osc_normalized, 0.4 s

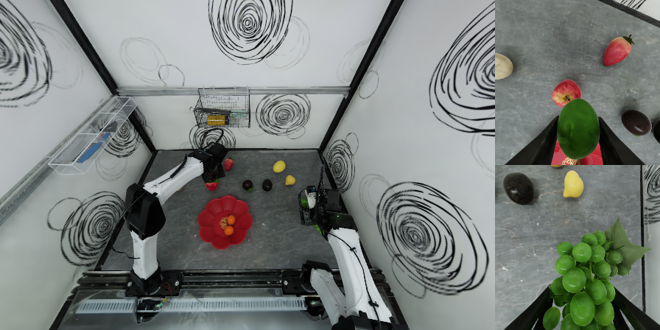R 233 -336 124, 50 -4 -86, 7 -99 8, 71. L 432 101 134, 41 9 -91, 36 -93 7, 49. Camera -57 -60 799, 64 -1 -77, -1 -100 0

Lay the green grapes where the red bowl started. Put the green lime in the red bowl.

[-0.122, -0.532, -0.208, -0.006, -0.002, -0.400, 0.33, -0.598, -0.182, -0.015, 0.008, 0.009, 0.277, 0.86]
